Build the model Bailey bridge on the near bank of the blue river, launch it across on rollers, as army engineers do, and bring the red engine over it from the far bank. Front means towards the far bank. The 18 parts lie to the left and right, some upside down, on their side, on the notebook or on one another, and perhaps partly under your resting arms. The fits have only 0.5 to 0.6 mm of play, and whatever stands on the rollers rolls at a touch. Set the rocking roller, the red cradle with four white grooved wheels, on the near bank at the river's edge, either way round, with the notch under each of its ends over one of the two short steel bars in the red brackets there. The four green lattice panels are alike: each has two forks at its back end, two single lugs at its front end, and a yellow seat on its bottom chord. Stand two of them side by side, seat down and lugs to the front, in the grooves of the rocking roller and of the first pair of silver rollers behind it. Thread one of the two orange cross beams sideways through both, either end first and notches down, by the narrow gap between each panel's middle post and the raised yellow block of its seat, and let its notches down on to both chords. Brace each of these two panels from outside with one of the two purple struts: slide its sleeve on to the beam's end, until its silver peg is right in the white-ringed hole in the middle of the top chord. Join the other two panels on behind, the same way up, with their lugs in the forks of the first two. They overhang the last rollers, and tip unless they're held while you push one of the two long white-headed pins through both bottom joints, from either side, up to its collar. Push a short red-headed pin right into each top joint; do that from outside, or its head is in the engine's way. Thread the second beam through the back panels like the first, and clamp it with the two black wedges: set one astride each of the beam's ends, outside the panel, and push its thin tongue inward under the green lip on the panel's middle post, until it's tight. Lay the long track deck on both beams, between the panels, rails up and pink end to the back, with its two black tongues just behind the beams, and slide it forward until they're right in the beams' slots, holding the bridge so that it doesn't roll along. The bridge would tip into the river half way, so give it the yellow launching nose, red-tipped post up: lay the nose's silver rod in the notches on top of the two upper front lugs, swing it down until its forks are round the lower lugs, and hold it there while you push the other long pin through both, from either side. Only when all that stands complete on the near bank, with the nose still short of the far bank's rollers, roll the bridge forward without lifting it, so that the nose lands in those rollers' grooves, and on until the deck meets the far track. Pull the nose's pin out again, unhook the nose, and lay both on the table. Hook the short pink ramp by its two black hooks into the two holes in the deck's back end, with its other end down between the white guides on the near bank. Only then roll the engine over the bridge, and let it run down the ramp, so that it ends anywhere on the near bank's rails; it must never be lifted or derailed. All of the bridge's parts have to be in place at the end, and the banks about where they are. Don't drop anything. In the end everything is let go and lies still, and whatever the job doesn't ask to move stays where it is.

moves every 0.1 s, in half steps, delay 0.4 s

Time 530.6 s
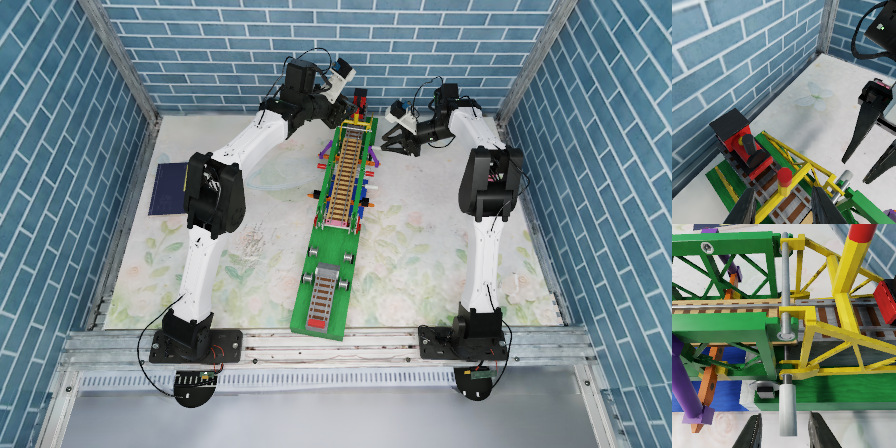C560 R538692423416553514517502598030 L516669434573542554560499420036

R500496500 L506488498503504497500
L504488499
L500494500
hold
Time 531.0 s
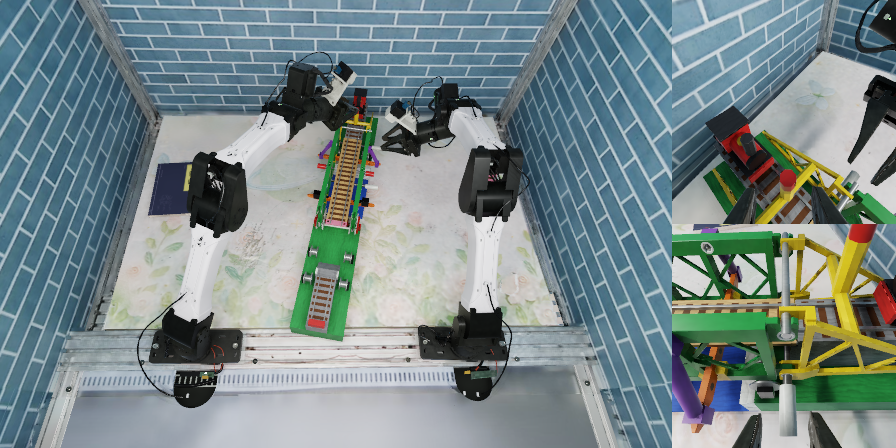C560 R538692423416553514517502598030 L517671435574541553559500419036

L499508498
L499508498
L499508498
L499508498
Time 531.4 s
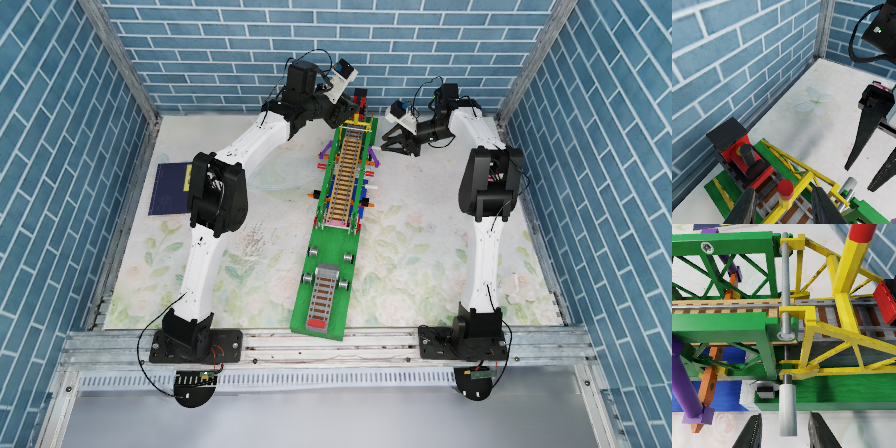C560 R538692423416553514517502598030 L517669435575539553557501418036

L499508498
L497508500
L499508498
L499506498
L499506498
L497504500
